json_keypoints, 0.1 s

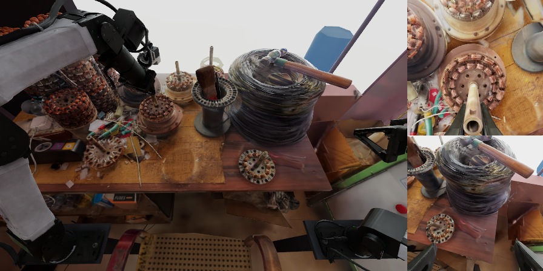R 175 -337 288, 79 19 -58, 23 -97 0, 91. L 427 197 179, 35 -17 -92, -42 -91 2, 15. Camera -26 24 549, 59 -1 -81, -1 -100 1
{"right": {"points": [80.1, -359.7, 357.7, 162.3, -283.2, 288.1, 188.3, -390.8, 288.4]}, "left": {"points": [385.6, 218.3, 289.4, 419.7, 181.3, 179.0, 434.3, 213.3, 178.4]}}

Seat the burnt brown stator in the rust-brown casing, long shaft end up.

{"right": {"points": [80.3, -359.7, 357.7, 162.4, -282.7, 288.1, 188.5, -391.2, 288.4]}, "left": {"points": [399.5, 212.2, 263.9, 432.1, 185.1, 151.2, 440.4, 203.3, 151.0]}}
